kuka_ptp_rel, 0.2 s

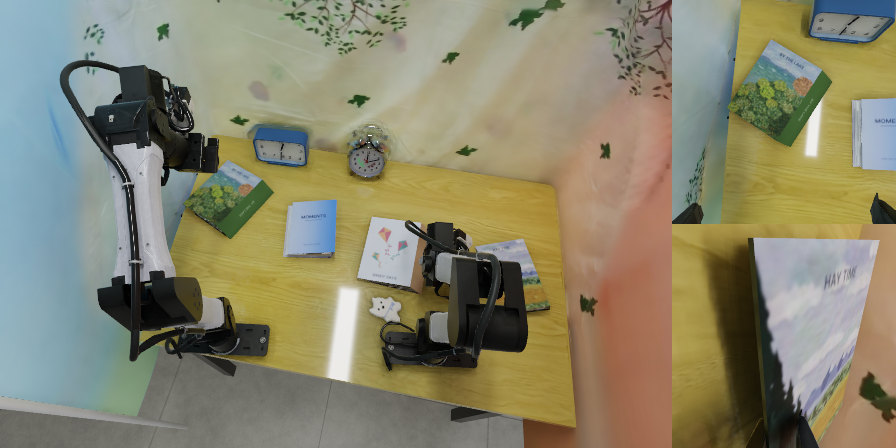R joints -2 77 15 -13 56 -20, 168 -376 34, 13 -83 -54, 10 -53 84, 15. L joints 12 78 98 -85 6 11, 274 276 310, 45 1 -89, 1 -100 0, 92. Camera -199 -29 952, 48 2 -88, 5 -100 0

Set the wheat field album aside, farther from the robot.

R: PTP_REL {A1 -2.28, A2 -7.01, A3 3.45, A4 -7.31, A5 -0.81, A6 -3.17}
R: GRIP(0.7)
